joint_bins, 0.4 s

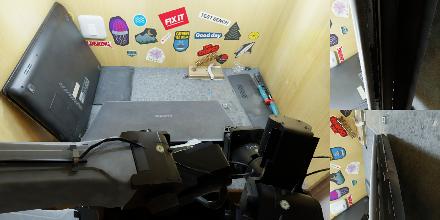R joints -16 13 16 -37 -20 80, 206 -151 117, 84 11 -53, -53 -1 -85, 27. L joints -73 64 36 -55 -57 15, 185 30 127, 82 18 -54, -55 -1 -84, 25. Camera -80 -2 550, 64 -1 -77, -1 -100 1

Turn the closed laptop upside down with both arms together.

140 171 173 104 143 135 0 145 124 165 95 162 148 1
